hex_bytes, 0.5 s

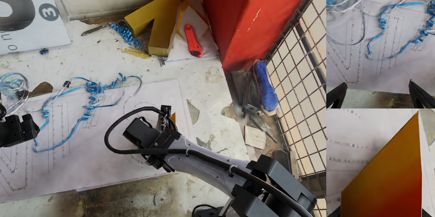R 0 761 203, 5 92 39, 100 -1 -10, 65. L -383 635 187, 0 97 26, 94 -8 32, 91. Camera 873, 0 92 38, 100 0 0

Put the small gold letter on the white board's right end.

8048047FE800800800762800800800800800800001
